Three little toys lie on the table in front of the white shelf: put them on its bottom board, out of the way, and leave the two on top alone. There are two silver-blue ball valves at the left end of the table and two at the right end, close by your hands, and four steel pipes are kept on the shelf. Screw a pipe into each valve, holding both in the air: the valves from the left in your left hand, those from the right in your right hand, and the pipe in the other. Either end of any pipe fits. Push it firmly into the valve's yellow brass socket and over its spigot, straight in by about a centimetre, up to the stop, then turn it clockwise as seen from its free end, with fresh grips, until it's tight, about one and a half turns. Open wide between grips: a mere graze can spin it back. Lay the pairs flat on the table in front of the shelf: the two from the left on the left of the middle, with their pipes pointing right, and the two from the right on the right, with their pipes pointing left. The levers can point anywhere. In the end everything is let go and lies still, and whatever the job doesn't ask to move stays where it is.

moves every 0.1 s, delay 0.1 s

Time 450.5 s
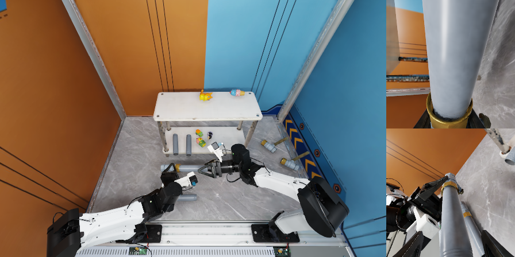C550 R504675337402520504517568572075 L470678346505524597516596476041

R500490504584487500500
R500492504586487499500
R500492504587487499500
R501493503587486498500
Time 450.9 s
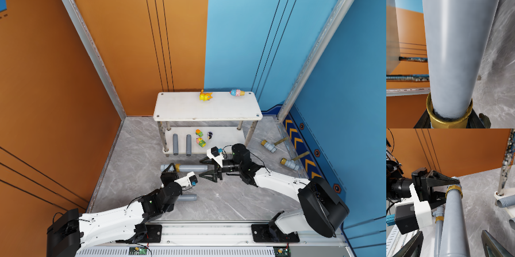C550 R504674338402518503503499600075 L470678346505524597516596476041

R501493503587486498500
R501494502587486498500
R501494502587486498500
R501494502587486498500
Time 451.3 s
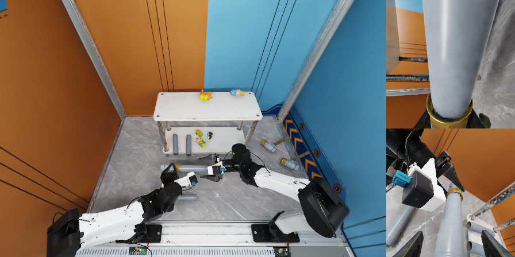C550 R504674340402518501487429569075 L470678346505524597516596476041

R501494502586486498500
R501495502586486497500
R501495502563491498500
R501495502541495499500
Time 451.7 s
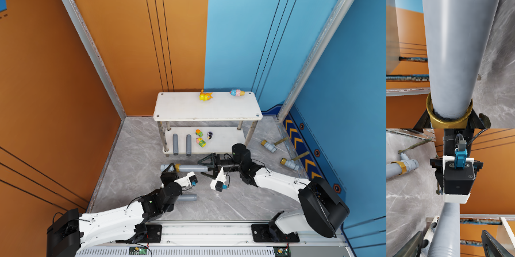C550 R504673340402520500480402499075 L470678346505524597516596476041

R501496502523499500500
R501496502513501500500
R501496502509501500500
R501496501506502500500
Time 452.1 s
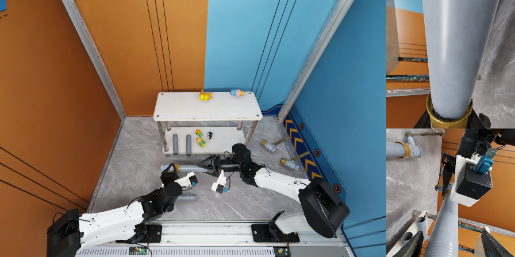C550 R504672341402520500480404483075 L470678346505524597516596475041

R501497501504502500500
hold
hold
hold
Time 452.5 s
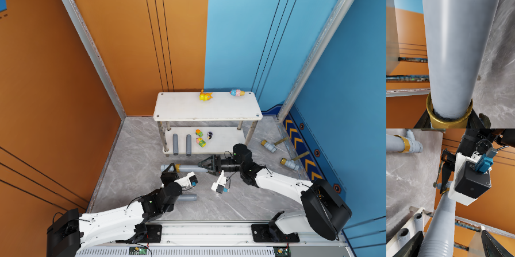C550 R504671341402520503480404479075 L470678346505524597516596475041

hold
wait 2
R500501498
R500501497
R500502496
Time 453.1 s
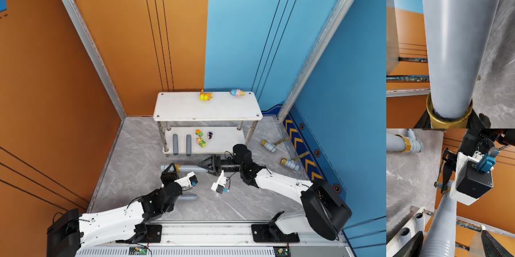C550 R504672340402521503479404479075 L470678346505524597516596475041

R501501495
R501500497501501501460
R501499499501501501460
R500497501500501501460
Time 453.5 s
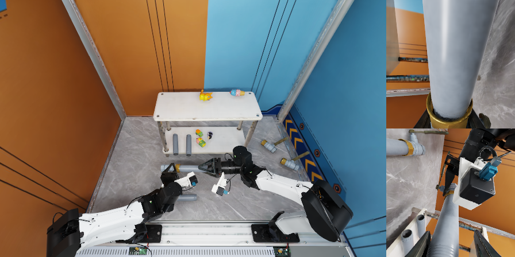C550 R505674339402521503478404480036 L470678346506524597517595475041

R499494501501500501464
R499493501501500502466
R498493501501500502466
R499493501501500502466
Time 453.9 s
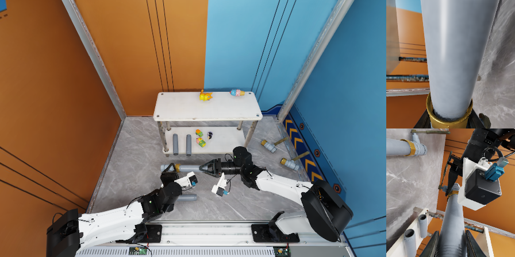C550 R505674339402521503478404480034 L470678346506524597517595475041

R499494501478504503490 L503500500
R499494501455509504490 L506499500500502500490
R499494501437513505490 L508498500
R499494501428515506490 L510497499500503499490
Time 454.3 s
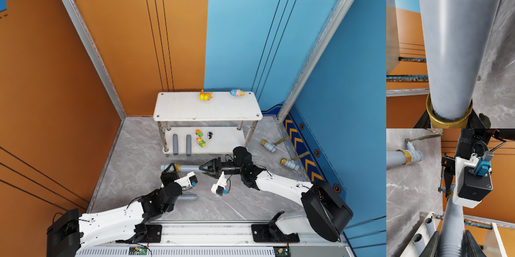C550 R505674339402520503480403512034 L470678346506524597517595475041

R499495502422516506490 L510496499500503498490
R499495503420517506490 L509495499500503498490
R499496503418517505490 L509495500500503498490
R499498504417517505490 L509495500500503498490
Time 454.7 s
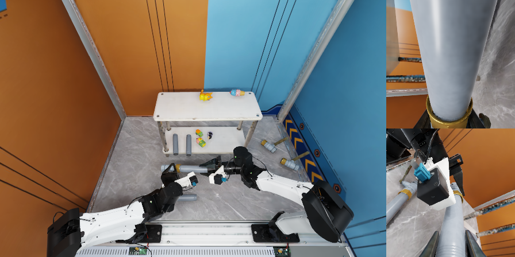C550 R505673337401517504492437577034 L471678346506524597516595475041

R499500503416517504490 L509495500
R499501504415517504490 L508495500
R500502503415516504490 L508495500
R499502501415516504490 L507494500
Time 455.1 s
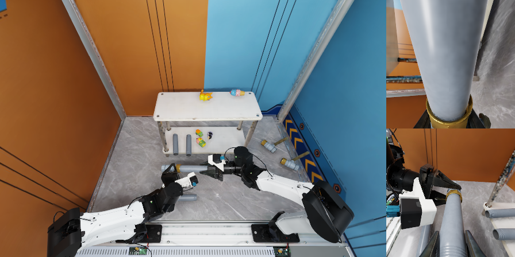C550 R505673337402516508510510599033 L471679346506525597516595475041

R499502500415515505490 L506494500
R499502499414515505490 L506494500
R498502498414514505490 L505494500
R498503497415514505490 L505495500
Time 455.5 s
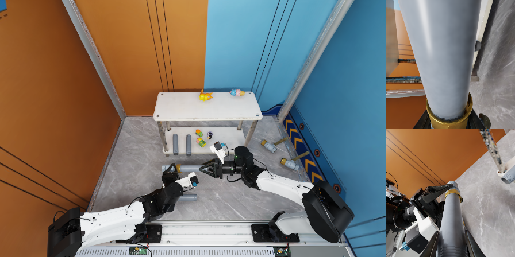C550 R505672337402517512521578559033 L472678346506525597516595475041

R498504496415513505490 L504496500
R497504496415513505490 L503496500
R497504495415513506490 L500498501501500499490
R497504494415512506490 L497500501501499500490
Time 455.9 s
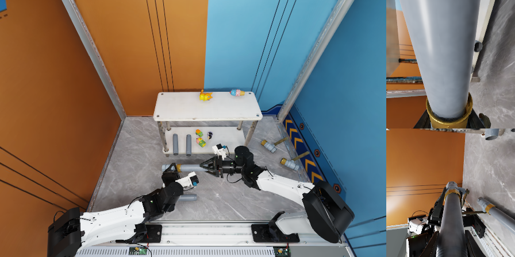C550 R505671338403520513517597481033 L472677346506524597517595475041

R497504494438508504490 L494501501500498501490
R497504494461503502490 L491503501500497502490
R497503493480500501490 L492503501500498502490
R497503493489498500490 L492504501500498502490
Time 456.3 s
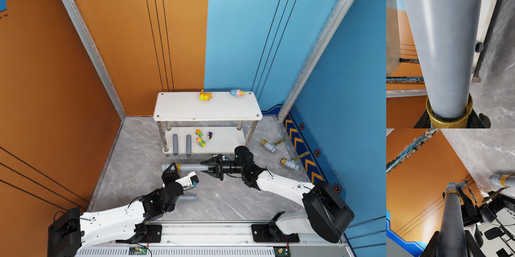C550 R505670338403522512509577437033 L472677346506524597517595475041

R497503493494497500540 L492504501
R497503493496496499540 L492504501500498502490
R497503494498497499536 L492504501500498502490
R500503501499499499505 L488503501501495502490
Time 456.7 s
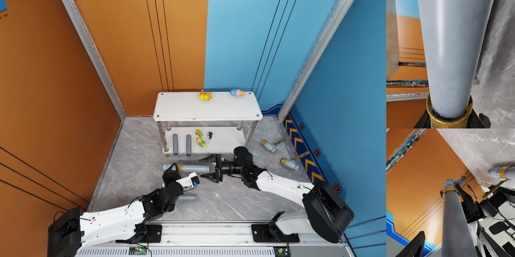C550 R504670336403522508511573433073 L474677346510525596515595474041

R501502504 L487503501501494501490
R500502504 L488503501501495501490
R500502504 L488503501501495501490
R500501504 L489504500500495501490
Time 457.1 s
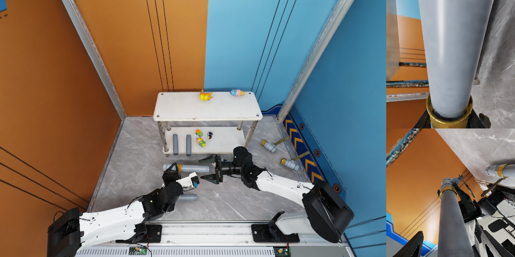C550 R504671336403522507512573432074 L473677346509524597516595475041

R501500503524497498500 L492505500500496502490
R501500503547492497500 L495505500
R500500502566488496500 L498505499
R500500502576486496500 L500504500
